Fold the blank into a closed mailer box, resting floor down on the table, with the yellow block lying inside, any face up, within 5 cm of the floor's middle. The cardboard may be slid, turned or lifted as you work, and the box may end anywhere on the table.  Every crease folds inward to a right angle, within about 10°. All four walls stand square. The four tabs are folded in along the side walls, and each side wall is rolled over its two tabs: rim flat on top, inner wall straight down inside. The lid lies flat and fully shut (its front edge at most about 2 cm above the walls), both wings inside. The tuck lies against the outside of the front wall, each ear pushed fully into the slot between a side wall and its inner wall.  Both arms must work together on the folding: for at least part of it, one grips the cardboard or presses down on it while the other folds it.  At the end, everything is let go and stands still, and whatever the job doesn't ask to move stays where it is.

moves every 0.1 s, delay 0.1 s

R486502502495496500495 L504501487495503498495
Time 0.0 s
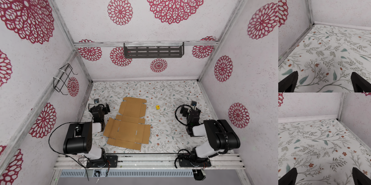C551 R598700375529527592596496471092 L417700381474536590596501527093

R472503504490492500495 L508501475490506495495
R462502506486490500492 L512500464486509494492
R458500509485489500492 L513502459483511492492
R459506506482490500492 L514513456479512492492
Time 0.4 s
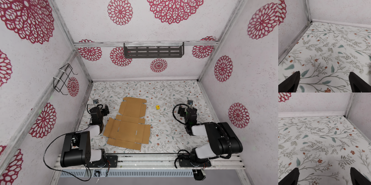C551 R589700376521534592598493480084 L419697375480540589597499522084

R461513503480490499492 L517523453475513491492
R461514501479490499492 L518523452475513491492
R461511501480490500492 L519517453476514491492
R459510502480490500492 L519509455478514491492
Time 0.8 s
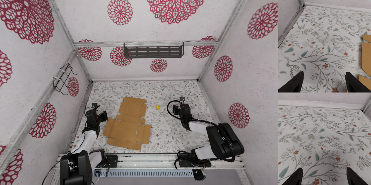C551 R576701379510549587599490494072 L422700362492558581599495513072

R459513501479489500492 L519505456479514491492
R459515500478489500492 L520505455479514491492
R459515499478489499492 L520505453479514491492
R458513499479489500492 L520504452480514490492
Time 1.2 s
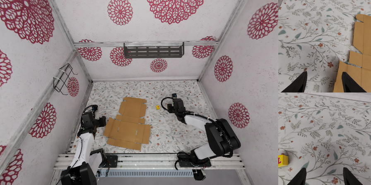C551 R563703381500563578599490507061 L425701350505572569599490504060

R457513498479488500493 L520502451481514490492
R458512498479488500495 L521500451481515490492
R459512497479489499500 L523499452481515490492
R472510495484492499500 L519497465487512492492
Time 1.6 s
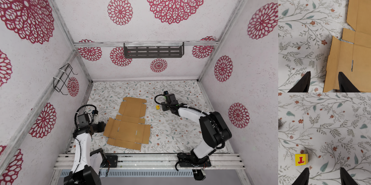C551 R549704384491576565597493521052 L429702336517583553598482497048

R475510494485493499500 L518498467488511492492
R478510493486493499500 L516498469489510492492
R475507498487493500500 L514496471489509493492
R480505497490494500500 L512494478492507494494
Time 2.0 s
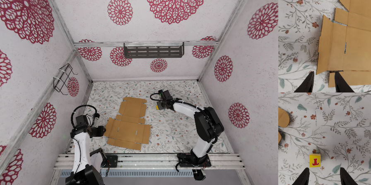C551 R541706384488583554595495529052 L432703327526588540597476491037

R489504495493496500500 L511494481493507494500
R495504495495498499500 L510494482494506494500
R497503496496499499500 L510494484495505495500
R496501499 L510494485496505495500
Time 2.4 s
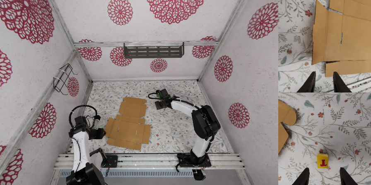C551 R538707383486586548595497532052 L434703322530590532595472487033

R496500500 L509494487496504495500
R495500501 L508493487496503495500
R495501500 L508492488496503495500
R495501501 L508493489497503495500
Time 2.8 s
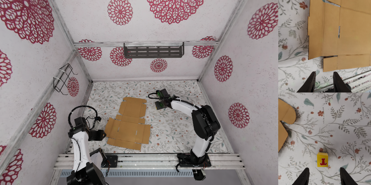C551 R538707383486587548595497532052 L435703318533590528594470485033

R495501501 L507493492498502496500
R496501501 L506493495499502496500
R496500501 L505493497499501496500
R496500501 L505493498500501497500
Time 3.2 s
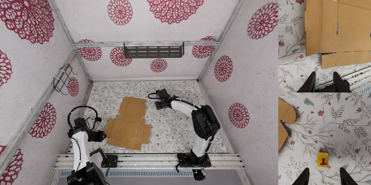C551 R538707383486587547595497532052 L435703317534591525594469484033

R496500501 L505493498500500497500
R495500501 L505493498500500497500
R496500501 L505494498499500497500
R496500501 L505494498499500496500
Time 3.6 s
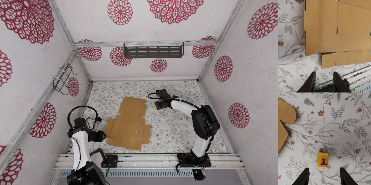C551 R538707383486587547595497533052 L435703317534591524594469484033

R497500500 L505493498500500497500
R497500500 L505493498500500497500
R497500500 L505493498500500497500
R497500501 L505494498499500497500
R497500501 L505493498500500497500
R497500501 L505493498500500497500
R498501500 L505493498500500497500
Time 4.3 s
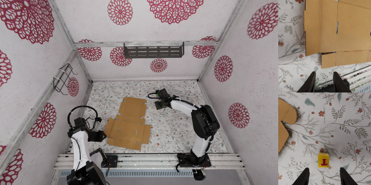C551 R538707383486587547594497533052 L435703317534591524594469484033

R498501500 L505494498499500496500
R498501500 L505494498499500496500
L504494498500500497500
L504495499
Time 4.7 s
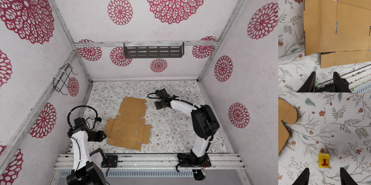C551 R537708383486587547594497533052 L436703316535590524593468484033

L503495499
L503496499
L503496499
L503496499
L503496499
L503496499
L503496499
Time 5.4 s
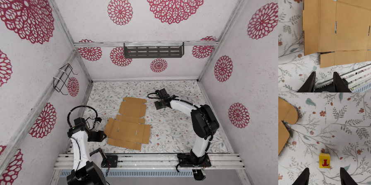C551 R537708383486587547594497533052 L436703316536590524593467484033

L502497500
L501498500
hold
hold
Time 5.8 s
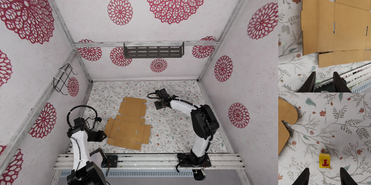C551 R537708383486587546594497533052 L436702316537590524593466484033

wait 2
R500510501
R500519503
R499525504501501500500
R500526503
R501518501
R500513502
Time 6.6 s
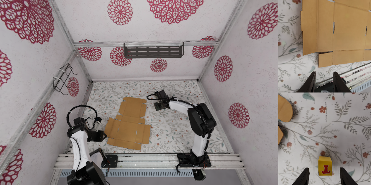C551 R537714384487588545594497533052 L437701316537590524593466484033

R500511502
R500513501
R501516499
R501515499
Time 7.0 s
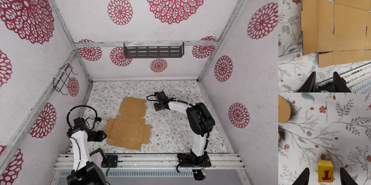C551 R536716385486587547594497533052 L437701316537590524593466484033

R501514500
R502513500
R502511499
R503508498
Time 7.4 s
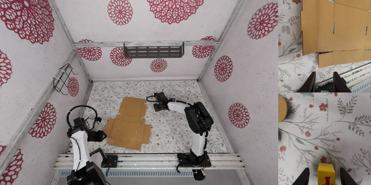C551 R536719385486587547594497533052 L437701316537590524593466484033

R503506498500502500495
R503506498500502500495
R503506498500501500492
R503506498500501500492
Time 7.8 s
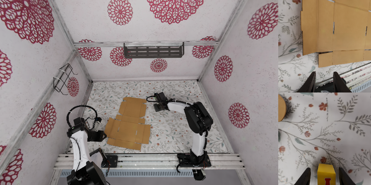C551 R536720385486587547594498533047 L437701316537590524593466484033

R503506498500501500492
R503506498500501500492
R503506498500501500492
R503506498500501500492
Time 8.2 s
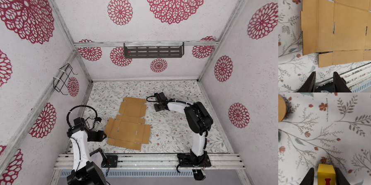C551 R536720385486587547594498533035 L437701316537590524593466484033

R503505498500501500492
R502503499500501500492
R501501500500501500492
R501500500500501500492
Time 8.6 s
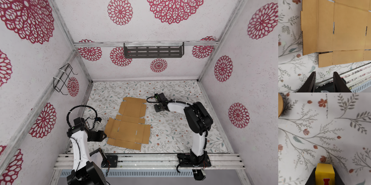C551 R536721385486587547594498533024 L437701316537590524593466484033

R501500500500501500492
R501500500500500500495
R501500500500500500506
hold
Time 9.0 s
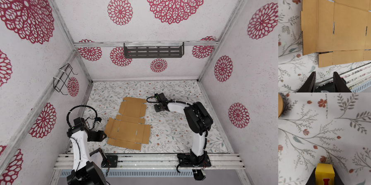C551 R536721385486587547595498532023 L437701316537590524593466484033

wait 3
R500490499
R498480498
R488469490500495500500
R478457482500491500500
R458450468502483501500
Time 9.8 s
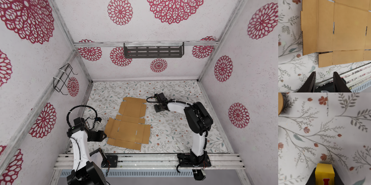C551 R535720383486588545594498534023 L437701316537590524593466484033

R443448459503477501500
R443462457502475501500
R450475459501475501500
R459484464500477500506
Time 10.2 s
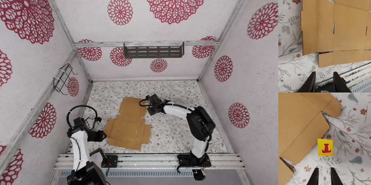C551 R518710371476588542584498554020 L437701316537590524593466484033

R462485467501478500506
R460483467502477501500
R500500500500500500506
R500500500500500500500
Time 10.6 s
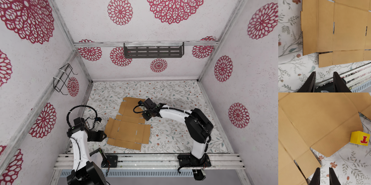C551 R506710360468588534571498570016 L437701316537590524593466484033

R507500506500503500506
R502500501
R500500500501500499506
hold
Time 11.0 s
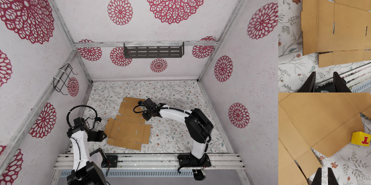C551 R507710361468588535572499569011 L437701316537590524593466484033

R500499500500500499506
hold
R500499500501500499506
hold
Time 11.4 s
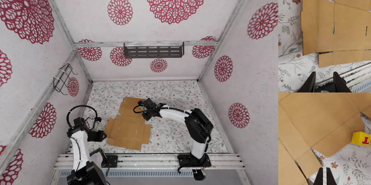C551 R507710361468588535572499569007 L437701316537590524593466484033

R500499500501500499506
hold
R500499500501500499506
hold
